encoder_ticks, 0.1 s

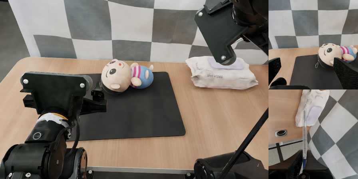R joints 15 56 -53 -44 66 -81, 238 -232 272, 60 -49 -63, 80 37 47, 7. L joints 1 -1 0 -2 18 7, 177 160 153, 98 3 -21, 1 -100 -6, 100. Camera -156 11 467, 72 2 -69, 4 -100 1
2216,2685,1442,1553,2801,1129,7,2056,2042,2046,2023,2251,2127,100

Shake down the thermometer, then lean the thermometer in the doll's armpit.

2219,2678,1441,1557,2810,1120,0,2056,2042,2046,2023,2251,2127,100
